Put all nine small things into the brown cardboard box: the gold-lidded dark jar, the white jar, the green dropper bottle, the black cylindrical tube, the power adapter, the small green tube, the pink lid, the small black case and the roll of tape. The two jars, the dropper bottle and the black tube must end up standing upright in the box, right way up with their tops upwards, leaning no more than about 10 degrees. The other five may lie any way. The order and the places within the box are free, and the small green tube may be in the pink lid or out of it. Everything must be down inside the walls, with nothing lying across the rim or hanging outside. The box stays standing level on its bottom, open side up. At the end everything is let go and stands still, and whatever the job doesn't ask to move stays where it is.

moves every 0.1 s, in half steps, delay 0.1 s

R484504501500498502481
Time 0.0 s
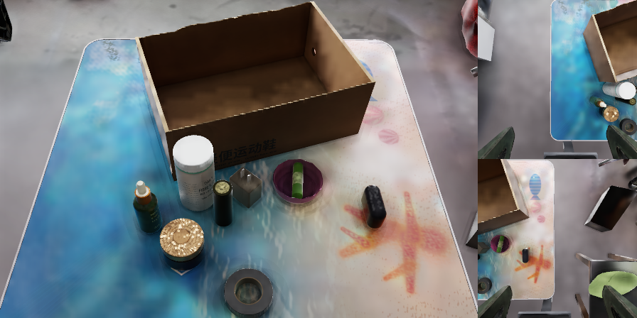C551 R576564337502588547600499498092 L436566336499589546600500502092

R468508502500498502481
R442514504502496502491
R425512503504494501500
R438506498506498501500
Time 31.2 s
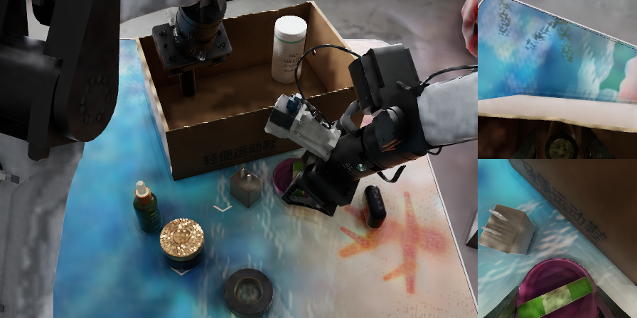C551 R520635348444579526543501590069 L478626396477586546591502541043

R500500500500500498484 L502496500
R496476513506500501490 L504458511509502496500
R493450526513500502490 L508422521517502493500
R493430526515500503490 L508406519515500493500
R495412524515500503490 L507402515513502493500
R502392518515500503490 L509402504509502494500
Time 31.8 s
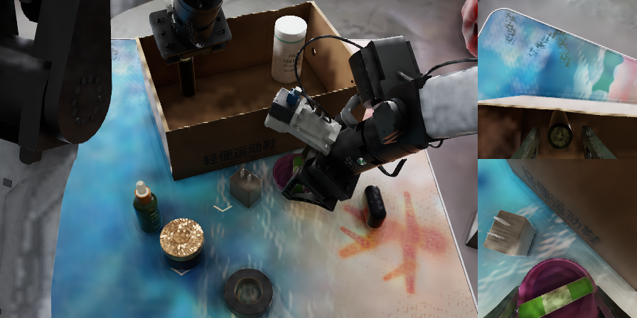C551 R520630349444579525543501590069 L479616397479585549591499541043

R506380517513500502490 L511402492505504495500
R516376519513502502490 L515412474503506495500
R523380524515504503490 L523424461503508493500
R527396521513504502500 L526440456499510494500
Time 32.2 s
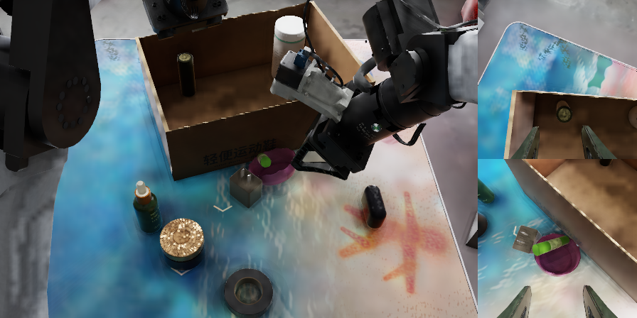C551 R523615349445580526545502589053 L478604392479585548591500540043

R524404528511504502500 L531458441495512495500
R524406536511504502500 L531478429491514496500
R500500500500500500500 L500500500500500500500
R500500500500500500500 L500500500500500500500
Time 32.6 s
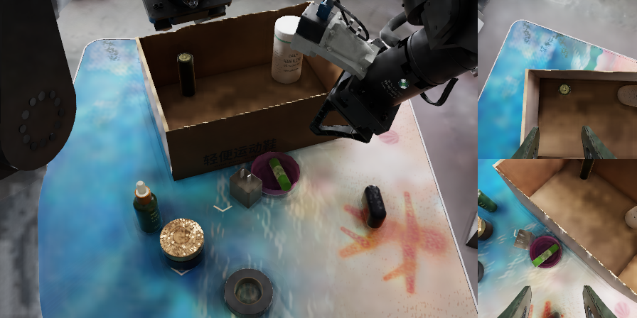C551 R526604354446579530548499588053 L481596383482585549593499536043

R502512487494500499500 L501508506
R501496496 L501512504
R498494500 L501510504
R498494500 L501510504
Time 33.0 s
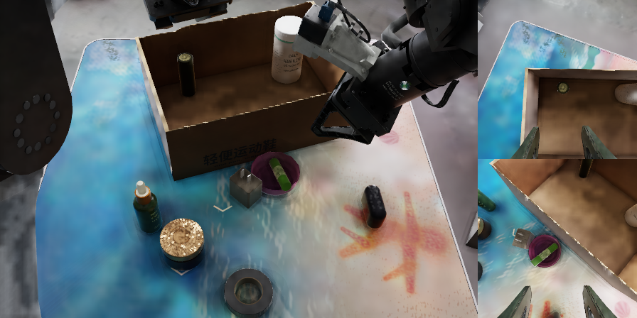C551 R527606352447580528548502588053 L481596384482585549593498536043

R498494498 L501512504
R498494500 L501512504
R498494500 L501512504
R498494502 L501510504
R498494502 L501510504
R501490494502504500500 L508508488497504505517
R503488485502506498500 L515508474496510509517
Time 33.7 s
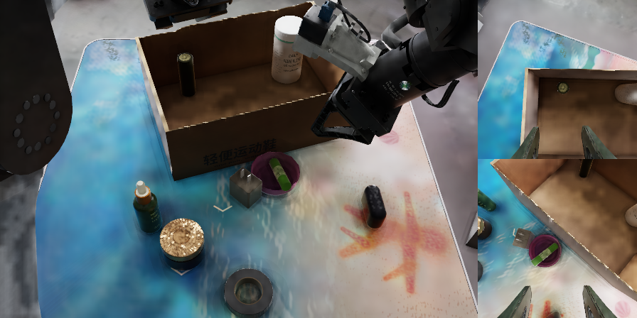C551 R527606352447580528548502588053 L480596384482585549593499536052

R509486472501514496500 L525508450498522509509
R513486461498520492500 L534504428499532506500
R517496452494528491500 L540486416505542503500
R518506449489534488500 L542472414510550498500
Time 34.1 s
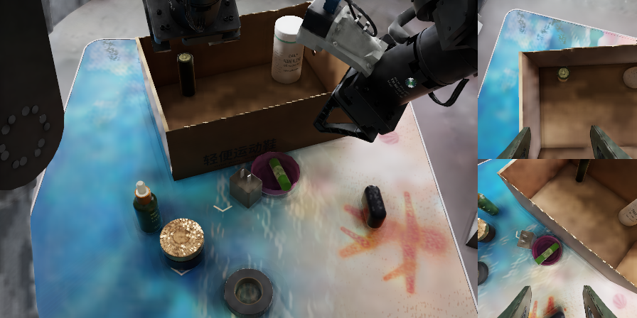C551 R527601348449580533554500584053 L484600375484586549597504525060

R520510449487538488500 L544476416507554496500
R523510453489540486500 L542490416504558499500
R526510456489540486500 L545500420504558499500
R527512460489542486500 L545506420502560500500
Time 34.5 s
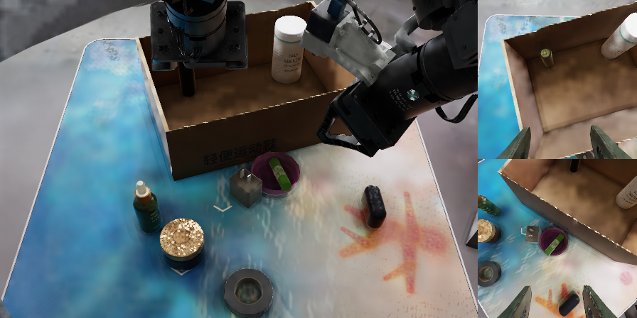C551 R528598341458583537566500575053 L489599363498583556600503500060

R527512462487542488500 L545508421502560498500
R529512460487542488500 L546510423504560497500
R529510460489542488500 L546520423504562497500
R527508460491542487500 L546530423504562497500
